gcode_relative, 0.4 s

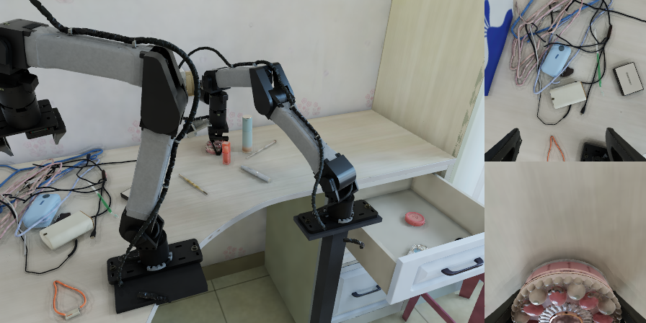R 471 -45 14, 0 5 -100, 98 -19 -1, 80. L 147 426 263, 47 11 -87, 24 -97 1, 81. Camera -614 244 605, 82 -29 -50, -33 -94 0

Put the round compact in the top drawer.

T1 G91 G1 X-62.6 Y-6.6 Z105.3 A3.7 B0.3 C-8.7 S66.9
T2 G91 G1 X0.0 Y0.0 Z0.0 A0.0 B0.0 C0.0 S82.2
